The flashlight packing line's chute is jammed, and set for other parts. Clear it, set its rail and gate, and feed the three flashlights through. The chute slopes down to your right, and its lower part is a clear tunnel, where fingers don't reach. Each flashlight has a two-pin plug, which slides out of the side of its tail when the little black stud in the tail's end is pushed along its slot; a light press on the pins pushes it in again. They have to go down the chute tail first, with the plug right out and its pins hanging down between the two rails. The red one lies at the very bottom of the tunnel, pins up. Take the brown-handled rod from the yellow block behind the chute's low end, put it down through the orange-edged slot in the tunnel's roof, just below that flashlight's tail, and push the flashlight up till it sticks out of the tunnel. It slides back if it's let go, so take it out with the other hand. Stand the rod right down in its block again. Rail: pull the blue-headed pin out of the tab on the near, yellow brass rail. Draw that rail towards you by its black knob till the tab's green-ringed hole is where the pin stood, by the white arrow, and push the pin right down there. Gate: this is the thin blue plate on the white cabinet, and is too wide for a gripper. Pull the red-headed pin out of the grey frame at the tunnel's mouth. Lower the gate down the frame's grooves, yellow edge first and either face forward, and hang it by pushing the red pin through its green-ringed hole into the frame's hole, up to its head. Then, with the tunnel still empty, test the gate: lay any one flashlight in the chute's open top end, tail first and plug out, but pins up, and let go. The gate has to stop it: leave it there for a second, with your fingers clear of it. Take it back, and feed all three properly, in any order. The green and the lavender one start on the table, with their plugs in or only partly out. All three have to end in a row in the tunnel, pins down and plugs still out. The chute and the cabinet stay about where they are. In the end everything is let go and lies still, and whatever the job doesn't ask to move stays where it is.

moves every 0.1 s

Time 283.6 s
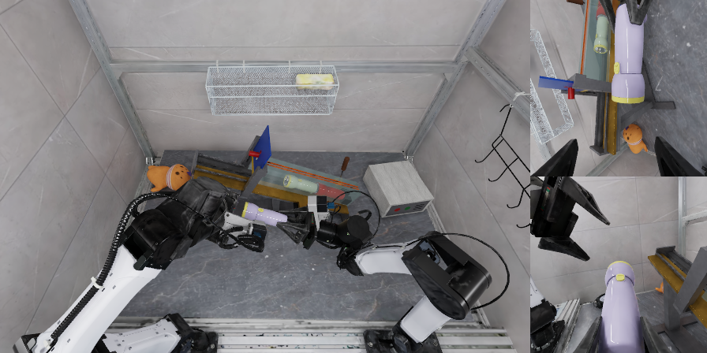C551 R510652344404477518515513598035 L483635341530569566473573437073

L512511496491507497500
L510510495494506499500
R498498500499498500490 L508511496495504499500
R496495500499497500490 L507512498495502499500
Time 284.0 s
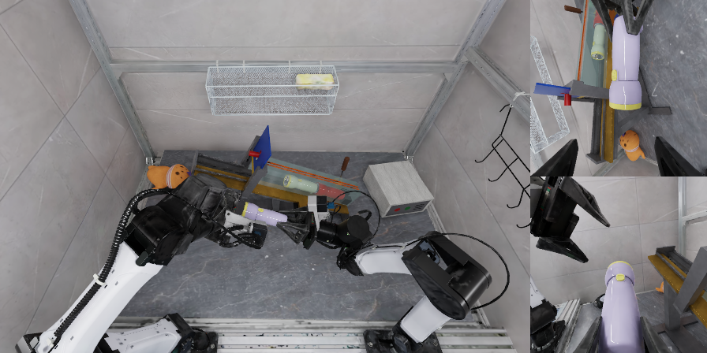C551 R510652344404477518515514598035 L484635340533570563473571435073

R496495500499497500490 L506513499495501500500
R496495500500497500490 L506513499495501500500
R496495500 L506513499495501500500
R496495500 L506513499496501500500
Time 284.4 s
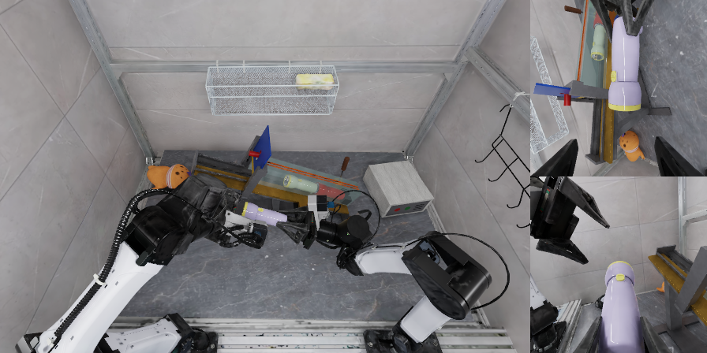C551 R510652344404477518515515598035 L484635340534570562474571434073

R496496500 L506513499496501500500
R497496500 L505513499496501500500
R497496500 L505513499496501500500
R497496499 L505513499496501500500
R497496500 L506513499496501500500
R497496500 L505513499496501500500
R497496500 L505513499496501500500
R497496500 L505513499496501500500
R497496500 L506513499496502500500
R497497500 L506513499496502501500
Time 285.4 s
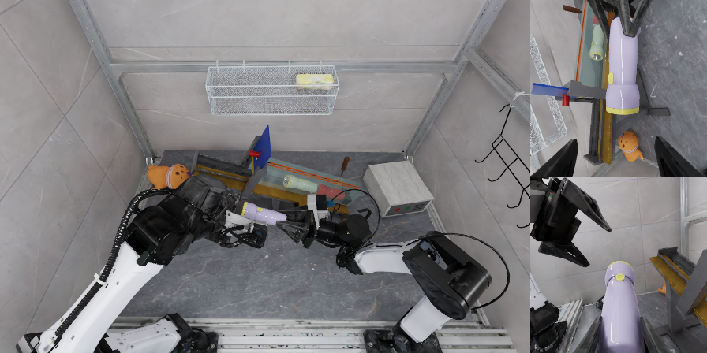C551 R510651344404477516513514598035 L484636340533571562474570434073

R498499500 L505510499496502500500
L505509499497501500500
L505509499497501500500
L505509500497501500500
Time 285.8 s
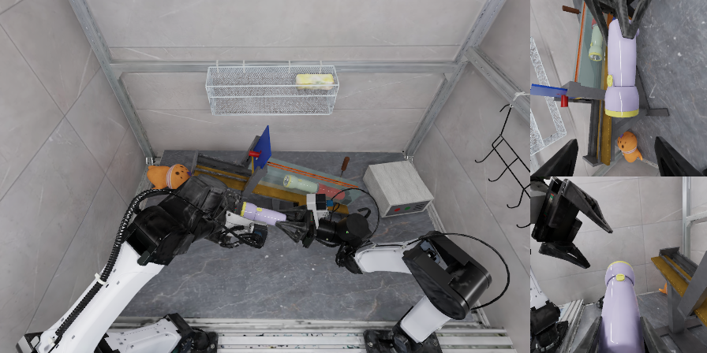C551 R509651344404477515512514598035 L484636340534571562474570433073

L504508500
L504509500
L504509500497501500500
L504509500497501500500
L504509500497501500500
L505509500497502500500
L505509500497502500500
L508514503497502501500
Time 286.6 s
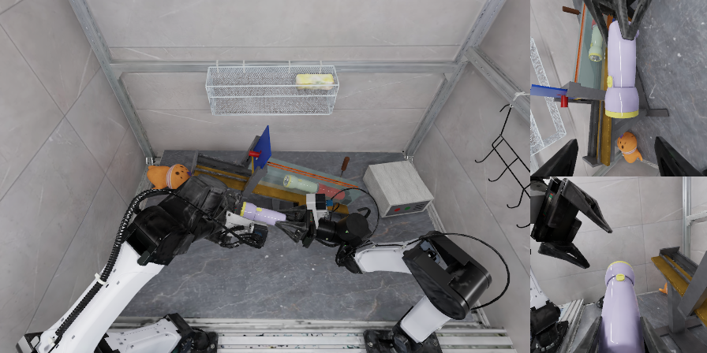C551 R509651344404477515512514598035 L484636340534571561474570433073

L511520507497502501500
L514524511498502501500
L516525513
L516522514
